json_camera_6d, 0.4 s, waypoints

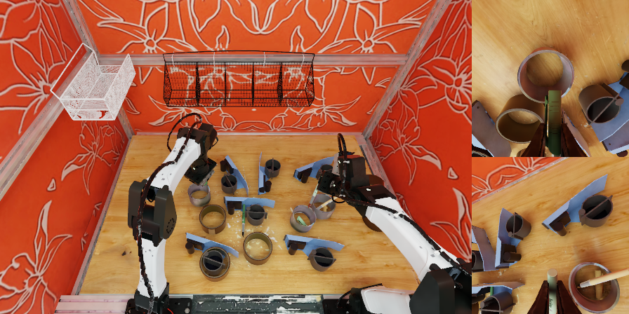R 297 83 867, -15 -7 99, 93 33 17, 9. L -120 90 917, -1 59 81, 57 -66 49, 16. Camera 894, 0 -64 -77
{"right": {"position": [0.297, 0.083, 0.867], "rotation": [0.341, -0.940, -0.018, 0.927, 0.333, 0.170], "gripper": 0.009}, "left": {"position": [-0.120, 0.090, 0.917], "rotation": [-0.822, -0.468, 0.324, 0.569, -0.662, 0.489], "gripper": 0.016}}

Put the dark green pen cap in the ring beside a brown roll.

{"right": {"position": [0.290, 0.089, 0.863], "rotation": [0.305, -0.949, -0.076, 0.940, 0.287, 0.185], "gripper": 0.000}, "left": {"position": [-0.134, 0.094, 0.924], "rotation": [-0.850, -0.414, 0.326, 0.527, -0.652, 0.545], "gripper": 0.000}}
